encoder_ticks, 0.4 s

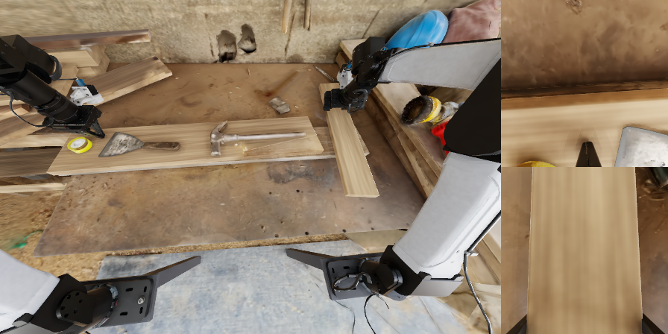R joints -6 131 102 -34 9 -2, 542 -396 49, 44 -21 -88, -15 -98 15, 80. L joints 15 127 106 -66 1 17, 429 425 69, 7 1 -100, -3 -100 -1, 0. Camera 103 -7 451, 44 -7 -90, -8 -100 4
1975,3535,3208,1665,2152,2025,80,2222,3491,3255,1300,2057,2241,0

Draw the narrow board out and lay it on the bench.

1979,3533,3218,1686,2141,2028,39,2226,3527,3243,1301,2054,2245,0
